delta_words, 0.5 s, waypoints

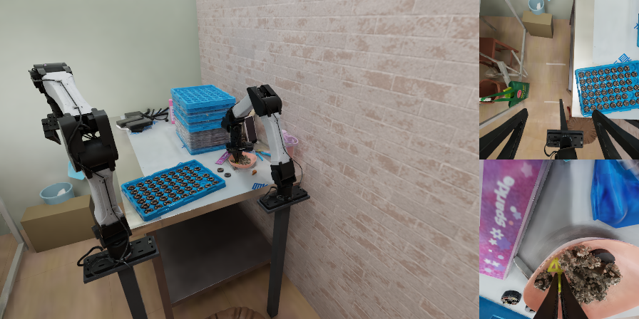R -16 635 1154, 1 100 -1, 99 0 15, 6. L -535 339 776, -22 88 41, 87 -1 50, 95. Camera 652, 0 48 88, 100 0 0

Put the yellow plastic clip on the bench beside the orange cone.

R right 2 up 32 tipaway 0 close 6 L right 0
